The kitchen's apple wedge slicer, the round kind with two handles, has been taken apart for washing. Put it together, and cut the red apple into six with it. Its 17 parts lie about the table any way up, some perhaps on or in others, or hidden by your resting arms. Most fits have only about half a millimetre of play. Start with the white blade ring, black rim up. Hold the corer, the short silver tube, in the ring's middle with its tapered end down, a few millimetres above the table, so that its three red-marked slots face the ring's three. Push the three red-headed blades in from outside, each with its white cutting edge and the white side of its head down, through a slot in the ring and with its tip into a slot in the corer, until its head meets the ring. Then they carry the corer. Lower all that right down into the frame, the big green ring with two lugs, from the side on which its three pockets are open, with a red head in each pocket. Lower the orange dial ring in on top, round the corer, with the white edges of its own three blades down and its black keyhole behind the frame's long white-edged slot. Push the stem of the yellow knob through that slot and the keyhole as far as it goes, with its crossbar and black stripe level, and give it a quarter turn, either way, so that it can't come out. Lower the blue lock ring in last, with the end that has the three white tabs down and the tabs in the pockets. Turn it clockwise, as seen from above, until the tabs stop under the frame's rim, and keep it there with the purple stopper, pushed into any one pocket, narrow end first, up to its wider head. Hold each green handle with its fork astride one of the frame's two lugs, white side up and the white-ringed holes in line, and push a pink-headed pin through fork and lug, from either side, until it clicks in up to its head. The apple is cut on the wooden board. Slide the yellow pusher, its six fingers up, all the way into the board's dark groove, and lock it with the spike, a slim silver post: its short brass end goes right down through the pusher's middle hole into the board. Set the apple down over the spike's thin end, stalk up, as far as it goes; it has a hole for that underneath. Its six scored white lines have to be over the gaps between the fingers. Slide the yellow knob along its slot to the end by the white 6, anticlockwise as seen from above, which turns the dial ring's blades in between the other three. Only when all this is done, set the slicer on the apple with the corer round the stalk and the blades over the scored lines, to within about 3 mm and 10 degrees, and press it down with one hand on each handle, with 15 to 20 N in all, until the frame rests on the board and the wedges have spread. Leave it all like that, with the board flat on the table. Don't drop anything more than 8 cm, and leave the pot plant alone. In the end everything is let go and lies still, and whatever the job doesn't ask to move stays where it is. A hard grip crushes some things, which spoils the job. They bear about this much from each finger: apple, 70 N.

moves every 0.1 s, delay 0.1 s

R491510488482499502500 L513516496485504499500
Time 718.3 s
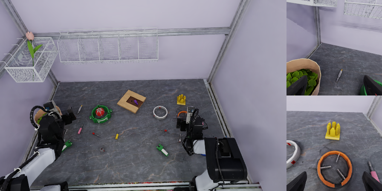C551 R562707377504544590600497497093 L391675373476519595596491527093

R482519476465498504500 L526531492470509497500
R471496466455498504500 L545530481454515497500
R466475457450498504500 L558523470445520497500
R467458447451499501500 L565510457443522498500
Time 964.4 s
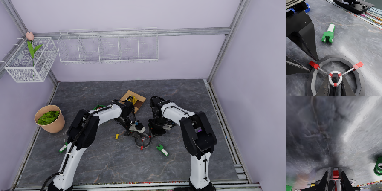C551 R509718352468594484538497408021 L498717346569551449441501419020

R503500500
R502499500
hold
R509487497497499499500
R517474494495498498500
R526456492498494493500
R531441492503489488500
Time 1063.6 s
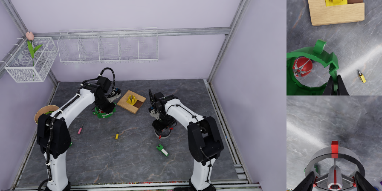C551 R527708356500600498581501559068 L455697380517597519579498439008

R518493502502501501508 L554504464502493500493
R508494499502499501508 L552508467502492501493
R503494497502499501508 L550511468502493501493
R502494497502499501508 L550512470502494501493
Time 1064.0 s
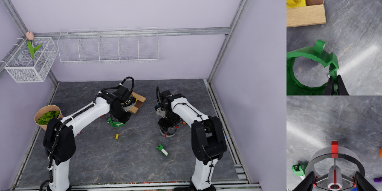C551 R533708358500600498582501557068 L475699366518597518579497438008

R502494497502500501508 L542521476502495501493
R502494497502500501508 L536529481501495502493
R501494498502500501508 L525532486500496503493
R501496499501500501508 L517532487500498504493
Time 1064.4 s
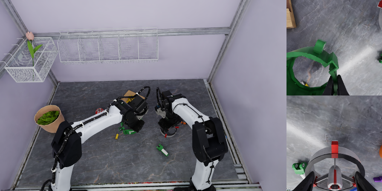C551 R533707357500600499582501558068 L491703357520596519578496438008

R501499500500501500508 L507524492500498504493
R500501499500501500508 L500517496501498504493
R500502499500500500508 L496512500501497504493
R499501499500500500508 L494511500501497504493
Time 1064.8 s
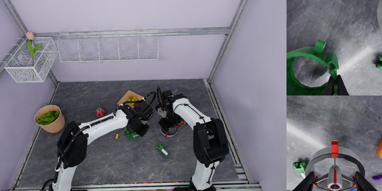C551 R534706357500600499582501558068 L496707354520596519578496438008

R499500501500500500508 L494511499500498504493
R499499502501500500508 L494511499500498504493
R499499502501500500508 L495510499500499504493
R499499502501500500508 L496507499500499503493
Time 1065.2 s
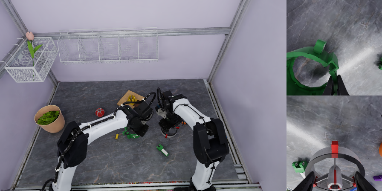C551 R534706357500600499582501558068 L495708354518596519579497439008

R499499502501500500508 L498504499
R499499502501500500508
R499499502501500500508
R499499502501500500508
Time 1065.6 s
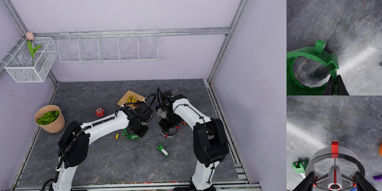C551 R534706357500600499582501558068 L494710354516597520580499440008

R499499502501500500508
R500499502500500500508
R500499502500501500508
R500499501500500500508
R499499501500500500508 L503505501501500499493
R500499501500500500508 L505511502501500497493
R500499501500500500508 L503514500501500498493
R500500500500500500508 L501513499500500500493
R500501499499500500508 L501507500
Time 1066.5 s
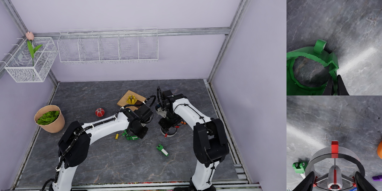C551 R534706358499600500582500558068 L494713354516597520580499440008

R500501499499500500508 L502503501
R501501499499500500508 L501501501
R500501498499500500508
R500501498499500500508
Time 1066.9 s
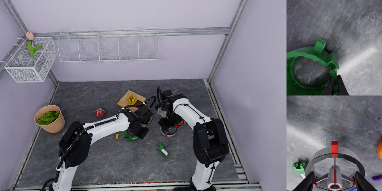C551 R534706358499600500582500558068 L494714354516597520580499440008

R500501498499500500508
R500501498499500500507
R500501499499500500508
R500501499499500500508
R500501499500500500508
R500501500500500500508 L500500500500500500519
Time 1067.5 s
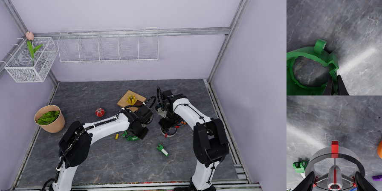C551 R534706357500600500582501558068 L495714354516597520580499440008

R500501500500500500508 L500500500500500500519
R500501500500500500508 L500500500500500500515
R500501500500500500508
R500501500500500500507
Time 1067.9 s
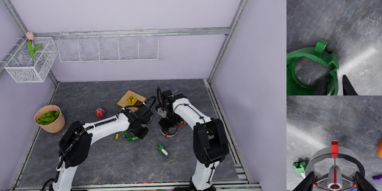C551 R534706357500600499582501558068 L495714354516597520580499440025

R500501500500500500507
R500501500500500500508
R500501500500500500508
R500501500500500500508
R500501500500500500508
R500501500500500500508 L498490497
R500501500500500500508 L496480495
R486499499499503500508 L486469503500499497507
R473497498499506500507 L478458513503498493507
R459494499498507500507 L466449532509497487516
R451492499498507499508 L453448548513496482512
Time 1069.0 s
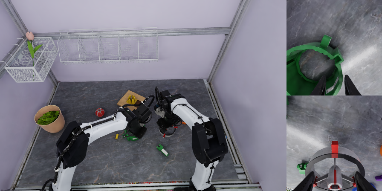C551 R529705357499600500583501556068 L490710354516597520581499441035

R452492500498507499508 L444458554517496482519
R454494499498507499508 L443466554519497483513
R457497498497507499507 L444474549521498485518
R458499498497507499508 L444476548524499486512
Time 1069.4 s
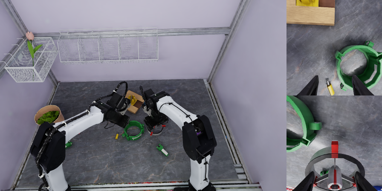C551 R512703359499600501585501553068 L468703369524591534587495451059

R458500498497507498508 L442480546527499487511
R459500498498506498508 L440481546529498489505
R459501497498505498507 L442487541529498492500
R460501496497505498507 L443492537528498495500
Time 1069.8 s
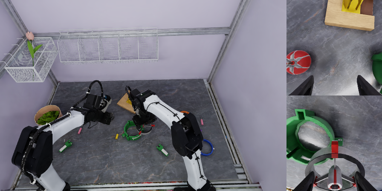C551 R497703360499600500587501550068 L444706379527583550591495459072

R464502499498504499508 L456498524521499497500
R467502501499502499508 L467500515515499498500
R482502499499501499508 L486492512512502498500
R492501497499501499507 L498488511510503498500
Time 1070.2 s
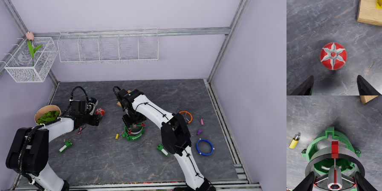C551 R485703361498600501588502548068 L427712383523576561594499466072

R500501495498501498507 L503485510508504498500
R501501496498501498508 L503487509507504498500
R501501497499500498508 L503488507506504498500
R500501498499500499508 L502489507505503498500
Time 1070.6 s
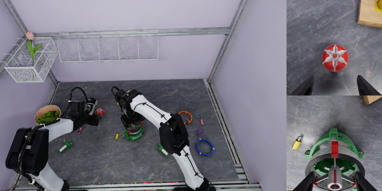C551 R484703360498600500588501547068 L427712384524574563594499465072

R499501499500500499507 L501490505504502499500
R499501499500500499507 L500492504503501499500
R499501500500500500508 L500493503
R500501500500500500508 L500494502
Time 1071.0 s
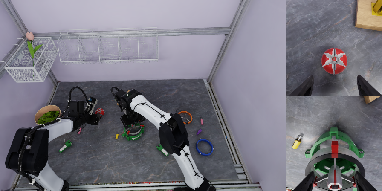C551 R484703360499600500588501547068 L427711385526572564593499463072

R500500500500500500508 L500495501
R500500501500500500507 L500496501
R500500501500500500507 L500496501
R500501500500500500508 L500497501
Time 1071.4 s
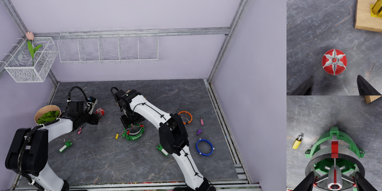C551 R484703360499600500588501547068 L427710385527571565593499463072

R501500500500500500508
R501500500500500500507
R501500500500500500507
R501500500500500500508
R500503502500500500508
R499507503501500501507
R500510502500500500507
R501514501500499500508
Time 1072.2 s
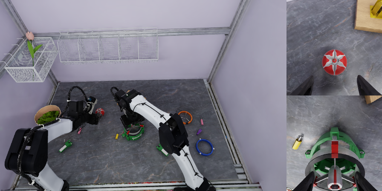C551 R484703360499600500588501547068 L427709385527571565593499463072

R502511501500499500508
R501508501500500500507
R500503503501500500507
R500502503501500501508
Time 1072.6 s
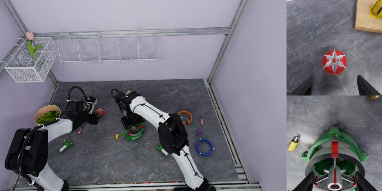C551 R484706360499600499588501547068 L427709385527571565593499463072

R500502503501500501508
R500502503501500501507
R500501502500500500507
R500501501500499500508
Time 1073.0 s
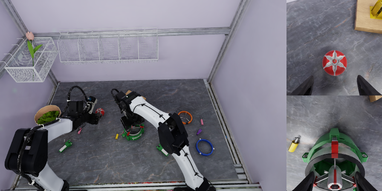C551 R484706360499600500588501547068 L427709385527571565593499463072

R500500500500499500508
R500500500500499500507
R500502500500500500507
R500504500500500500508
R500506500500500500508
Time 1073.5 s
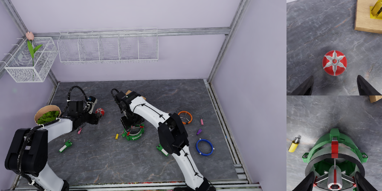C551 R484706360499600500588501548068 L427709385527571565593499463072

R501507500500500500507
R500506500500500500507
R500506500500500500508
R500505500500500500508
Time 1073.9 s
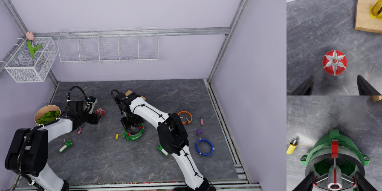C551 R483708360499600500588501548068 L427709385526571565593500463072

R500507500500500500507
R500507500500500500507
R500507500500500500508
R500505500500500500507
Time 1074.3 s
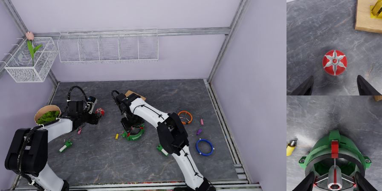C551 R484710360499600500588501548068 L427709385526571565593500463072

R500503500500500500507
R500502500499500500508
R500502500499500499507
R500502500500500500507
R500502500500500500507
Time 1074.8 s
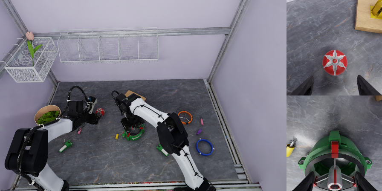C551 R483711360499600500588501548068 L427709385526571565593500463072

R500501500500500500508
R500500500500500500508
R500500500500500500507
R500503500500500500507
R500506500500500500507
R500507500500500500508
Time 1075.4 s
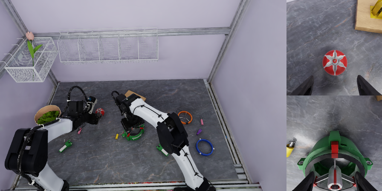C551 R483711360499600500588501548068 L427709385526571565593500463072

R500509500500500500508
R500509500500500500507
R500509500500500500507
R500509500500500500507
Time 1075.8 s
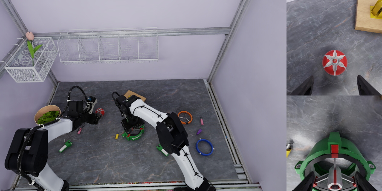C551 R483713360499600500588501548068 L427709385526571565593500463072

R500510500500500500508
R500509500499500500507
R500509500499500500507
R500510500500500500507
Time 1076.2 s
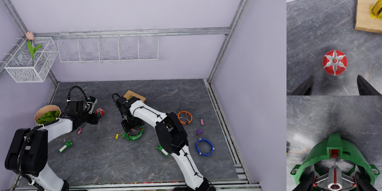C551 R483716360499600500588501548068 L427709385526571565593500463072

R500508500500500500507
R500506500500500500508
R500500500500500500508
R500500500500500500507
R500500500500500500507
R500500501500500500508
R500500500500500500485
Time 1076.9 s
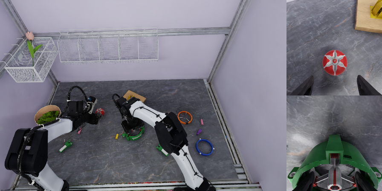C551 R483717360499600500588501548068 L427709385526571565593500463072

R500500500500500500485
R500500500500500500489
hold
hold
